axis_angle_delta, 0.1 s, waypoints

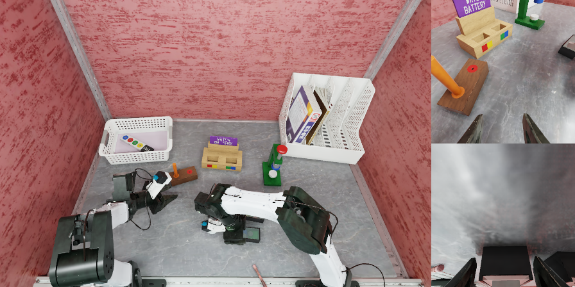R 181 -38 21, -3 -37 -93, 100 -9 1, 68. L 307 217 79, 51 -74 -45, -82 -57 0, 45. Camera -128 71 884, 64 -2 -77, 0 -100 2

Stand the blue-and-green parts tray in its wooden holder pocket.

right position: 0.1 -0.1 -0.1; rotation: -0.87 -0.42 -0.27 0.2; gripper: 0.0
left position: 0.0 0.1 0.1; rotation: -0.46 -0.86 0.22 0.3; gripper: 4.5
